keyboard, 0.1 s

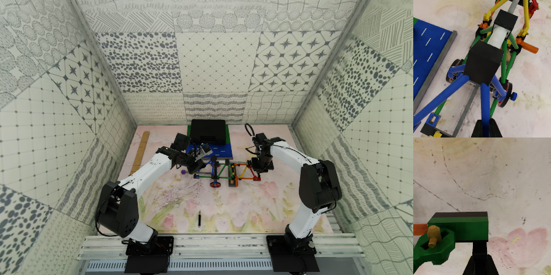R 273 797 426, 1 100 2, 100 0 -4, 10. L -22 708 412, 65 74 19, 39 -10 -92, 7. Camera 877, -1 77 64, 100 1 0

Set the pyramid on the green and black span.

R> x10 L> a1 f1 x7
